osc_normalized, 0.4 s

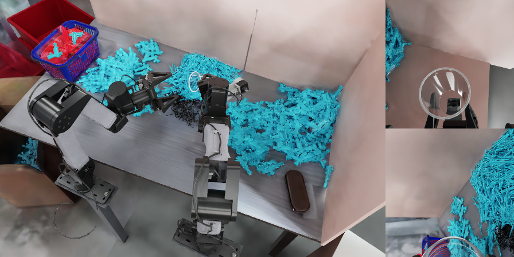R 422 -46 244, 84 45 -30, -13 -38 -91, 54. L 378 77 215, 75 -66 10, 11 27 96, 91. Camera -234 -290 1001, 51 24 -83, 42 -91 0

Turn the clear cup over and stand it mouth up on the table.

[0.009, 0.025, -0.007, 0.013, 0.008, 0.012, -0.16, 0.002, 0.002, 0.000, 0.000, -0.002, -0.002, -0.99]
